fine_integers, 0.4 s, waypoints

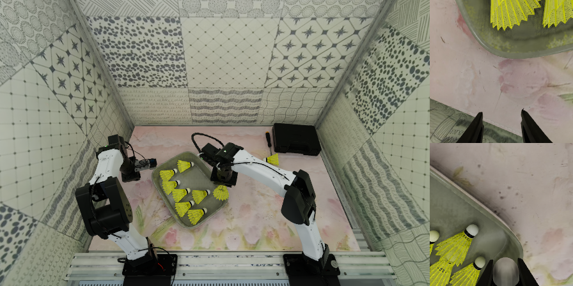R 287 22 126, 13 -1 -99, -22 -97 -2, 26. L 338 419 107, 21 -2 -98, -93 -31 -19, 41. Camera -106 62 878, 63 0 -77, 0 -100 0
28680,2227,12641,-31079,3502,-2002,2604,33778,41888,10688,-24454,17741,-2732,4057

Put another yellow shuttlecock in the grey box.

27470,4801,8558,-30539,9977,-2612,2055,33773,41884,10678,-24392,17759,-2727,4120
